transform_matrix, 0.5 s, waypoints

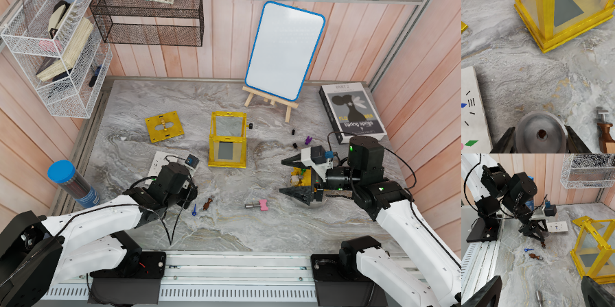R 172 -105 236, 15 96 -23, 99 -15 2, 73. L 232 159 59, 63 -25 -73, -48 -87 -11, 44. Camera -151 41 839, 54 -2 -84, 1 -100 2
right matrix: 0.017 0.989 0.147 0.172 0.228 -0.147 0.963 -0.105 0.974 0.017 -0.228 0.236; gripper: 0.073
left matrix: 0.610 -0.478 0.631 0.232 -0.421 -0.871 -0.253 0.159 0.671 -0.112 -0.733 0.059; gripper: 0.044

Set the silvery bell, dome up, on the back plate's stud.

right matrix: 0.030 0.971 0.238 0.187 0.163 -0.240 0.957 -0.051 0.986 0.010 -0.166 0.230
left matrix: 0.783 -0.206 0.587 0.210 0.259 -0.750 -0.608 0.075 0.566 0.628 -0.534 0.148; gripper: 0.000
